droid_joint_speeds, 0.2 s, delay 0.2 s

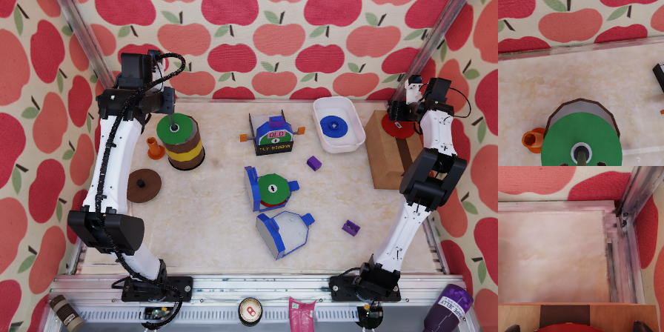R joints -23 131 118 -36 -14 -16, 572 -500 156, 68 -3 -73, -3 -100 0, 70. L joints -4 95 112 -60 0 1, 442 273 352, 73 -6 -68, -10 -100 -2, 20. Camera -141 50 963, 51 -1 -86, 0 -100 1

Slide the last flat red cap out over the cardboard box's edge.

[0.00, -0.01, -0.04, 0.02, 0.00, 0.00, 0.25, -0.03, -0.24, -0.22, 0.03, -0.06, -0.02, 1.00]
